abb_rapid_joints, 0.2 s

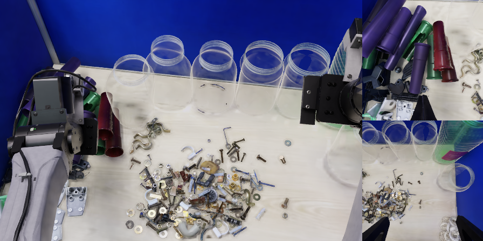R joints -13 77 100 -84 -5 -12, 280 -210 317, 49 -1 -87, 0 -100 1, 92. L joints 14 62 44 -37 -1 8, 275 248 135, 54 17 -83, 16 -98 -10, 0. Camera -86 -17 811, 53 8 -85, 14 -99 0
T_ROB_R: MoveAbsJ [-12.6,77.1,99.9,-83.8,-5.0,-11.7], vmax, fine, tool0;
T_ROB_R: g_MoveTo 91.6;
T_ROB_L: MoveAbsJ [14.5,62.2,44.1,-36.9,-1.3,7.8], vmax, fine, tool0;
T_ROB_L: g_MoveTo 0.0;

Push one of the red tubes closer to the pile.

T_ROB_R: g_MoveTo 92.0;
T_ROB_L: MoveAbsJ [20.0,69.1,54.3,-47.4,5.6,16.2], vmax, fine, tool0;
T_ROB_L: g_MoveTo 41.5;
